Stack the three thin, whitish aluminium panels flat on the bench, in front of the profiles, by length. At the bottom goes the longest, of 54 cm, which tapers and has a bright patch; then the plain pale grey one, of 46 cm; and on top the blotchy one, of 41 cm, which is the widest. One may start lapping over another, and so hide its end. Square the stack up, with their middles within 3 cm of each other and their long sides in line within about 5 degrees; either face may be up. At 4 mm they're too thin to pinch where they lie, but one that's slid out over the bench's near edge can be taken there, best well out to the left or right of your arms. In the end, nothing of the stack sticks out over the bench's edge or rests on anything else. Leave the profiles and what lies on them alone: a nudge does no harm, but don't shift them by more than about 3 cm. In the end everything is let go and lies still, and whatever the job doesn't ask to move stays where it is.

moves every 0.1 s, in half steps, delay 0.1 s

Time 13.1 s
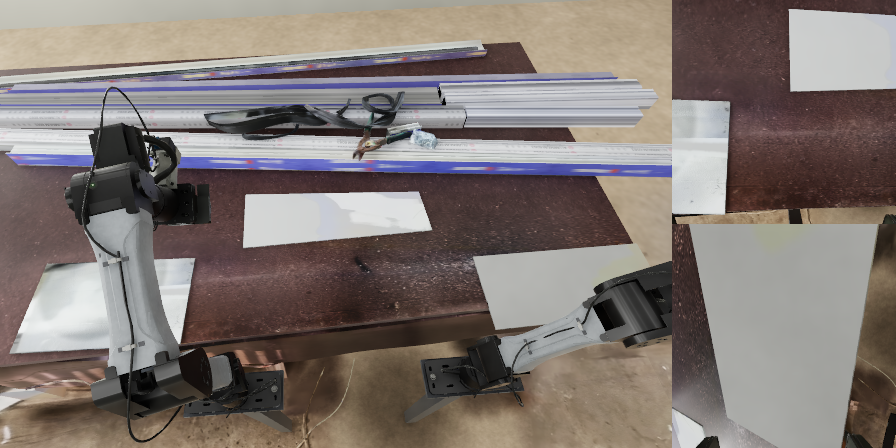C558 R661710330489584554506555416059 L429645354497587550600500507093

R513508494518494505500
R513508494515494505500
R513508494516496506500
R515510493516496506500
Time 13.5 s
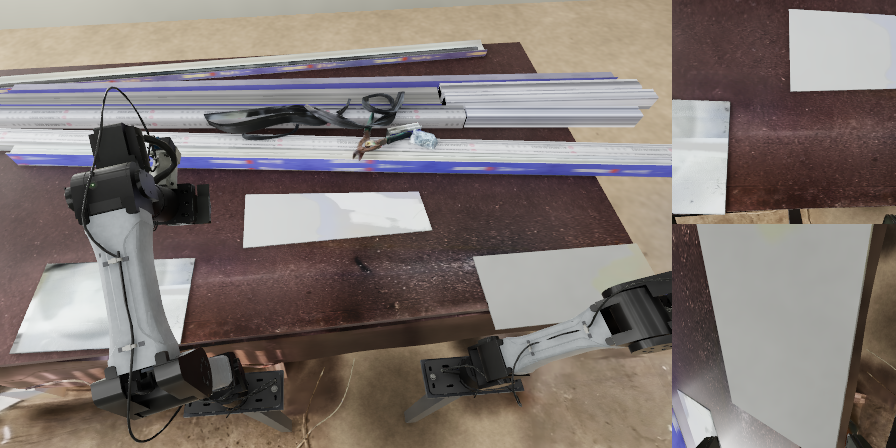C558 R660709327485580557506559419059 L429645354497587550600500507093

R514512496515496505500
R516514502511496502500
R514512507510498501500
R513512509507500500500
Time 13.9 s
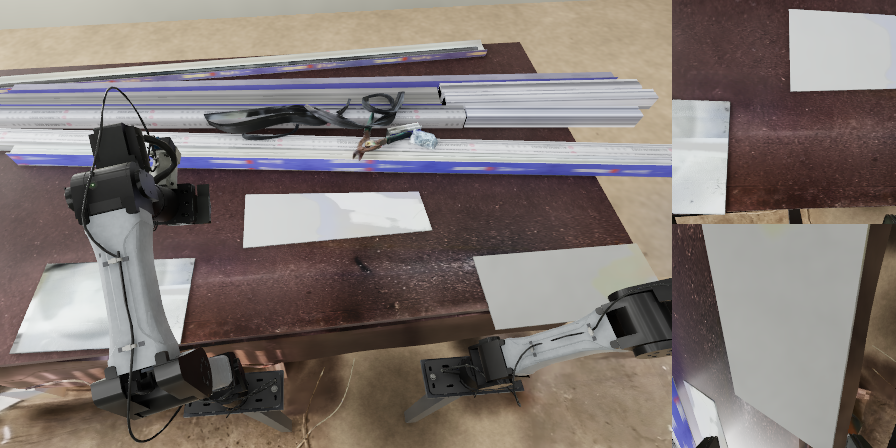C558 R661708325483578560506561421059 L429645354497587550600500507093

R513514509508500502500
R512514507507500503500
R510512505
R507508503
